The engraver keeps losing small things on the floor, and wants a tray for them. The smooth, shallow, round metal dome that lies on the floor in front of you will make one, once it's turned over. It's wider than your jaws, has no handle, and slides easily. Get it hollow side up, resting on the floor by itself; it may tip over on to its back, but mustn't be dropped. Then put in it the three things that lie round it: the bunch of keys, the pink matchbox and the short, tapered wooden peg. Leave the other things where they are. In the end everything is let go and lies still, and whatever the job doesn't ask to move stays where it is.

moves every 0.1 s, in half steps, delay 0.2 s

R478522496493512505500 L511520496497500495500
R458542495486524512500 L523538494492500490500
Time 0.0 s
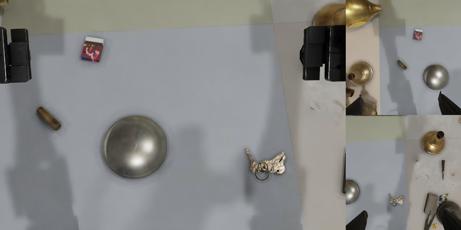C569 R556633324496588548600502504092 L437633323498589546600500504092

R463538493488526510500 L521532496494500491500
R464534496490534510500 L529526497498500489500
R460540495490540512500 L535532496498500487500
R467530494492534511500 L534524494498500487500
R467532494492540513500 L534526494498498487500
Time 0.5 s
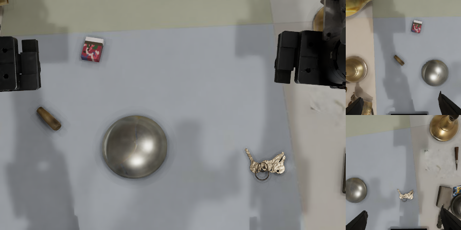C569 R546643322495593537599509492092 L440643322502592539600496503092

R458538495490542512500 L538530494499498486500
R467532494492534511500 L532526493498498487500
R464536496490538512500 L534528494497498485500
R458544499488542512500 L537532496497498485500
R464538500488534510500 L533524496499500486500
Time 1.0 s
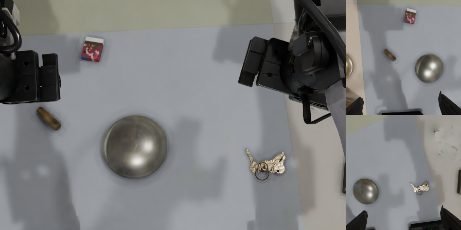C569 R538651320494595530595515472092 L445651320507594533599491504092

R462544499486538512500 L535526496499500486500
R454548498485540514500 L538532494497498483500
R460540497488534510500 L534524494499498486500
R458544497485536514500 L536528494497498485500
R450548497485540516500 L539532497497500485500
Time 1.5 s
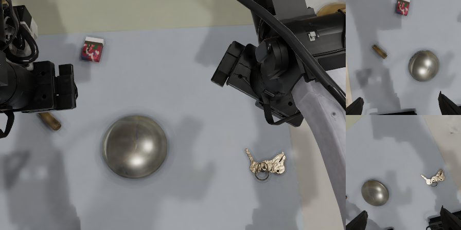C569 R529660319493598520586516452092 L451660318514595527599484505092

R456542496487532514500 L533526496496500487500
R450546493483534515500 L536528494495498485500
R446548494483538517500 L539534497495498483500
R454540494485530514500 L533530496495498485500
R451546491483534515500 L536532494493498484500
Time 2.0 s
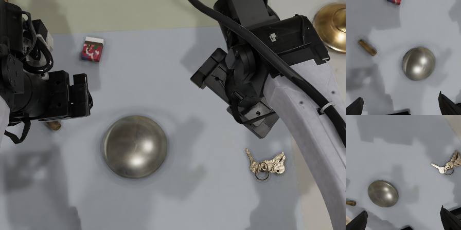C569 R520669319489598513573517434092 L456668317520595523597478506092

R445548492483538517500 L539538497493500484500
R453542492483530513500 L535532496492500486500
R451546489481532515500 L536536494491498484500
R443548492481536517500 L537542496491498482500
R453542490483530513500 L533534496493498484500
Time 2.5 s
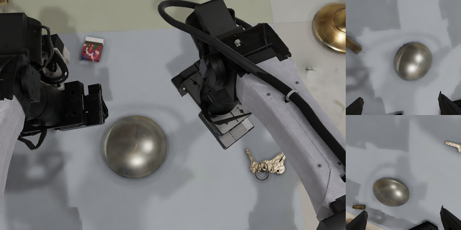C569 R512678318483598507560515421092 L460675315526595518596472507092

R454548486479534515500 L534540494489500484500
R451550489481536517500 L535542496491500484500
R461542489481530513500 L531536495490500486500
R470542487479530513500 L527536495490498486500
R475540493481530513500 L522534500493498484500
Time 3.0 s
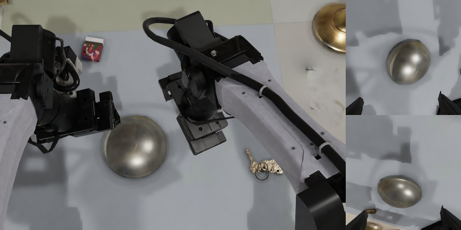C569 R503687317475597502542512410092 L465684314533594513594466509092

R477542492481528513500 L521540496490500486500
R485532491484520509500 L517526495492500488500
R489524492488518508500 L514520499496500489500
R492522497490516508500 L511516504498500489500
R495524495490514508500 L510520502496500489500
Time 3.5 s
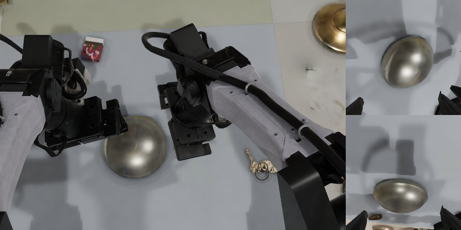C569 R499695316468595497525505403092 L468692313538592508592462511092

R497524495489514506500 L508518501495500491500
R498522498491514506500 L508516501497500491500
R498522500491514506500 L506516503497500491500
R500520500491514506500 L504516503497500491500
R500516500493510505500 L504512503499500492500
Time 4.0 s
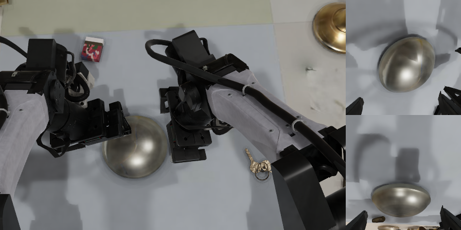C569 R498699315465593495518502402092 L469696313541591505590459512092

R500510500495508503500 L504506503501500494500
R500506500497504504500 L504500503
R500504502 L503500505
R500504502 L503500505
R500504502 L503500505
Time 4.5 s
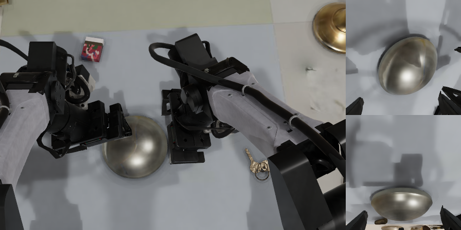C569 R498701315463593494514500401092 L469697313542591504590458513092

R502504502 L503500505
R502504502 L504500503
R502504502
R502504502
R502504502
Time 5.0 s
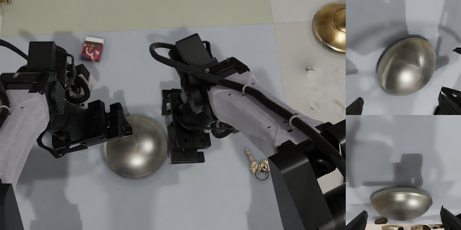C569 R498701315463593494514500401092 L470697313543590504589457513092

hold
hold
hold
hold
hold
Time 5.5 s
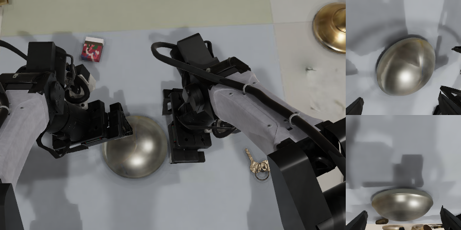C569 R498701315462592494514499401092 L470697313543590505589456513092

R496516497 L503514496
R492530497 L507528493
R495526493 L508524491
R495524491 L510522488
R493522495 L510522492
R493524495 L510524490
R493518493 L510516492
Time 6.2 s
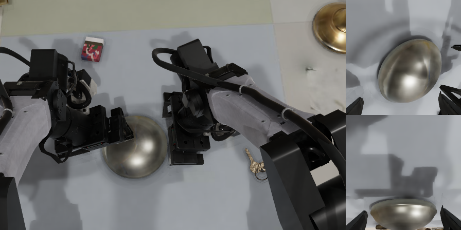C569 R498707316461592496512500401092 L470702313544590506589456512092

R493514493 L511514494
R491512494 L511514498
R491516492 L511516496
R491518492 L511516494
R493518493 L511516494
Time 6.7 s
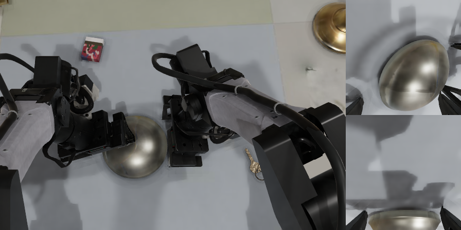C569 R497710316461592495512500401092 L470706312544590506589456512092

R495518491 L511514494
R500518488497498493500 L510514492
R502518488497498491500 L510514490
R502518488497496491500 L510514490496504501500
R502518488497496491500 L508514487496504501500
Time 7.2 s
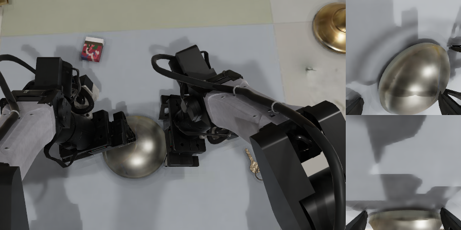C569 R496710316458591496511500401092 L470706313544590507588456514092

R502518488497496491500 L508514487496504501500
R502518488499496492500 L508514487496504501500
R504518491499496492500 L508514487496504501500
R504518489499496492500 L508514487494504501500
R504518489497496491460 L508512487494504501500
R504518489497496491460 L508508487496504501500
R505516495502496490460 L510508490496504501500
R507516495502496490477 L512510490496504501500
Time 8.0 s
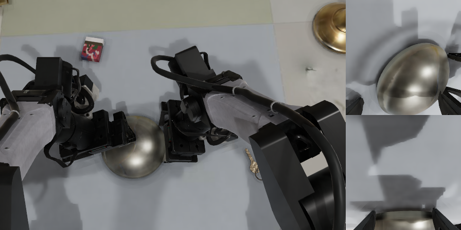C569 R495710315457590494511499401053 L470706313544590507588455514092

R509516497502496488490 L514510488496504501500
R511518498502498488500 L516508489496504501500
R510516500502498488500 L518510489494504501500
R510516500502498488500 L520510489494502501500
R510516500504498489500 L522510492494500501500
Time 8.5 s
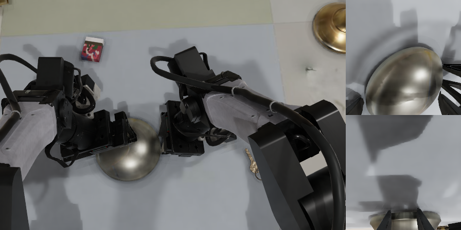C569 R495710315457590493511498401030 L471706313544589507589455512092

R510516500502498488500 L526510490494502501500
R511518498502498488500 L530506491495502495500
R510516500502498488500 L534504492496504489500
R510516500502498488500 L540502491495504483500
R510516500504498489500 L544498492496506477500
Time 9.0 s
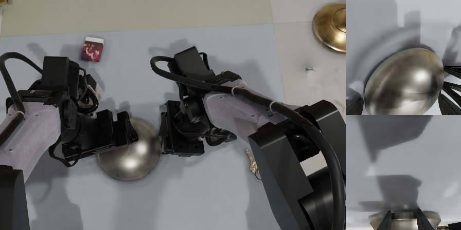C569 R495710315457590493511498401030 L471707313541591508590458514092

R510516500502498488500 L545500490496506477500
R511518498502498488500 L545500490496506479500
R510516500502498488500 L545500490496506479500
R510516500502496488500 L545500490496506479500
R510516500502496488500 L543500489496506479500
R510516500504498489500 L543500487496508479500
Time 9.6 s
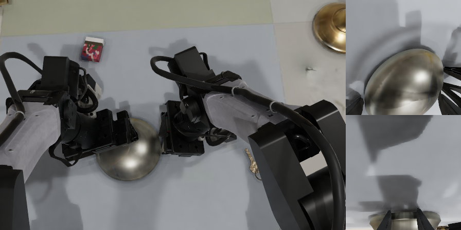C569 R495710315457590493511498401030 L471707313541591508589458515092

R510516500504498489500 L545500488496508479500
R511518498502498488500 L545500490496508479500
R511518498502496488500 L543486496500508476500
R511516498502496488500 L542472501505508472500
R510516500502498488500 L544462506507508473500
R510516500502498488500 L545450510509508473500
R510516500502496488500 L547440510509508473500
R510516500504496489500 L549430511509508473500
R510516500504496489500 L550420515511506473500
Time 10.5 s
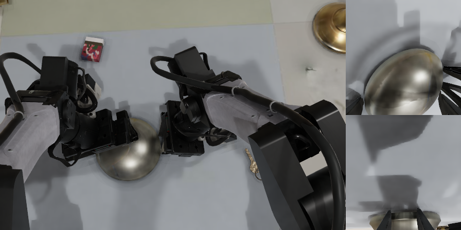C569 R495710315457590493511498401030 L471706313542590508589457515092

R510516500502496488500 L553416522513506474500
R511518498502496488500 L555412524513506472500
R510516500504496489500 L557412520514506468500
R510516500504496489500 L558412516513506460500
R511516498502496488500 L559410512511506449500
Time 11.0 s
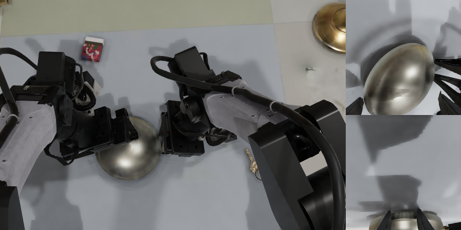C569 R495710315457590493511498401030 L472700312544590507588456515092

R511518498502496488500 L563408513512508441500
R509516497504496489500 L565408512513510437500
R508516499504496489500 L559410512515508440500
R509516497502496488500 L547414512516506446500
R509518497502496488500 L532430514515506462500
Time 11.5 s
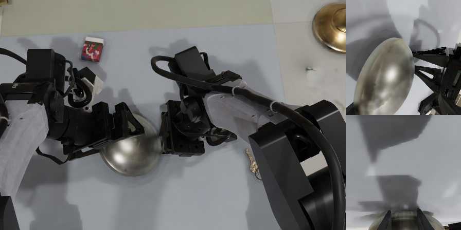C569 R495710315457590494511498401030 L479692312564576507575436514092

R509516497504496489500 L522444512514506476500
R509516497502496488500 L516456513513504486500
R509516497502496488500 L510462514512502490500
R508516499504496489500 L508464514511502494500
R508516499504496489500 L507466516511502494500
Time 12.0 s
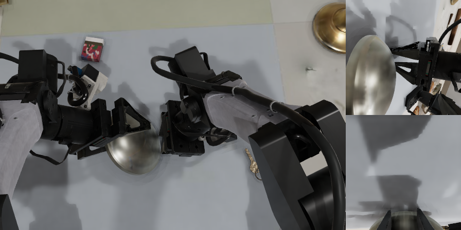C569 R495710315457590494511498401030 L482688312574567508566426512092

R509516497502496488500 L507468516509502495500
R509518497502496488500 L506468513509502495500
R509516497504496489500 L505468515509500495500
R509516497502496488500 L505468515511500496500
R509518497502496488500 L505468515509500495500
R509516497504496489500 L506468513509500495500
R509516497502496488500 L505468515509500495500
R509518497502496488500 L505468515509500495500
R508516499504496489500 L505468515509500495500
R509516497504496489500 L505468515509500495500
R509516497502496488500 L506468513509500495500
R509516497502496488500 L506472511509500495500
R509516497502496488500 L505480507507500497500
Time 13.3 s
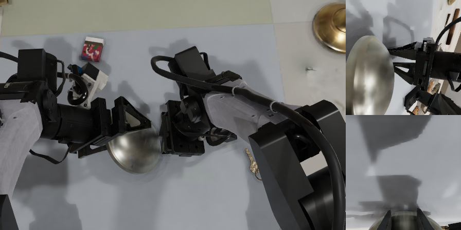C569 R495710315457590494511498401030 L482686313575565509564424510092

R509516497504496489500 L503486507
R508516499504496489500 L501488506
R509516497502496488500 L501488506
R509516497502496488500 L501488506
R509516497504496489500 L501488506
R508516499504496489500 L501488506
R509516497502496488500 L501490504
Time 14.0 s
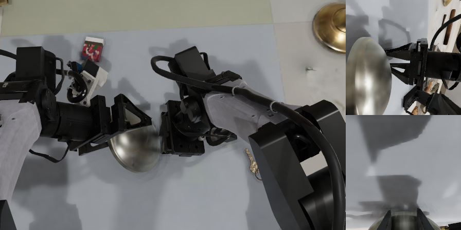C569 R495710315457590494511498401030 L483685313576564510564423509092

R509518497502496488500 L502494502
R509516497502496488500
R509516497502496488500
R509516497504496489500
R522490500504496489500 L502498500500500500460
R536464502502496488500 L504498501500500500460
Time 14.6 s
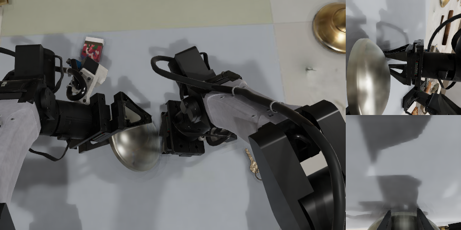C569 R495710315457590494511498401030 L483684314576564511563423508092

R543436508506496489500 L506496501500500500460
R526438525513496496500 L504498501500500502460
R526424539522496500500 L504498501500500502460
R539422531519496497500 L506500501500500502478
R552414529517498495500 L506500501500500502488
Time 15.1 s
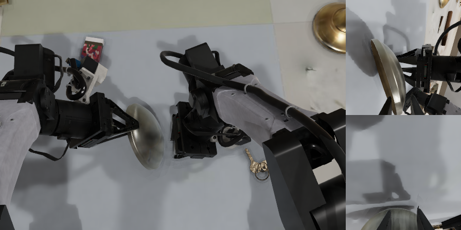C569 R502705312462592489511492401030 L483683314576564511563423508012

R561422533520498491500 L510498502500500502488
R572436531519500487500 L512498502500502502488
R581448527517500483500 L512498502
R557460524519498487500 L510498502
R559460525519496485500 L511494504
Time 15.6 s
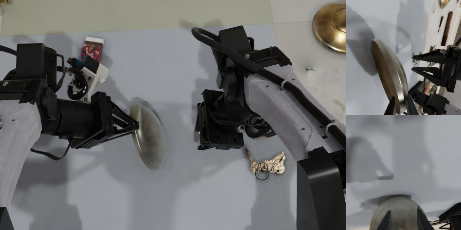C569 R516695313467594490505491401030 L484683314576564511563423510012

R570458519515498482500 L511492504
R578456520515500482500 L513490504
R581454523518500481500 L513484506
R586452521516500478500 L515478507
R568458520516498480500 L513480506
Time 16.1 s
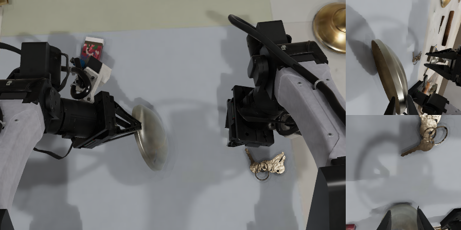C569 R527692313473596492501492400030 L485683314576565510564424511012

R566460520516496480500 L514478502
R571460515514498480500 L514478500
R577458514512500480500 L518482499505506515490
R574456515514498480500 L521490498507510530490
R568458516514496480500 L519498497509512542490
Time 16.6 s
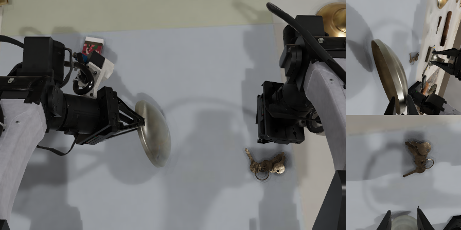C569 R542688314482598494495493400030 L487679314575566510565425509012

R565458514512496480500 L513508498510510548490
R559460512511496482500 L508516499511508553490
R555462512511498482500 L504518501511508555490
R549464511509498483500 L499520504513508555490
R545464510509496483500 L497524508512506557490
